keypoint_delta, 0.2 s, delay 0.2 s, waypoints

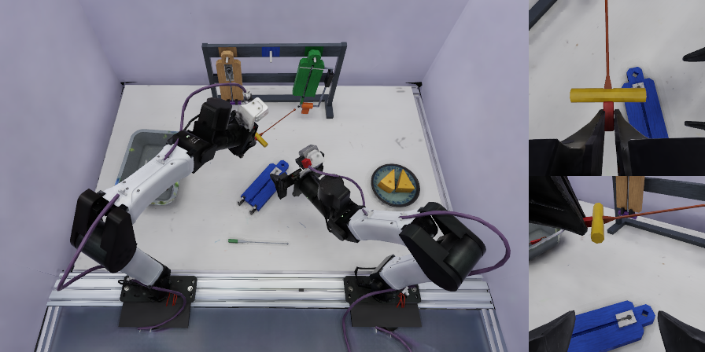R 54 825 449, -58 11 81, 82 6 58, 86. L -40 776 512, 62 56 55, 65 3 -76, 9. Camera 966, -1 89 46, 100 1 0

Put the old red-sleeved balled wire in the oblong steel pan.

R486480518489464483487456501 L501500501491504504503506489
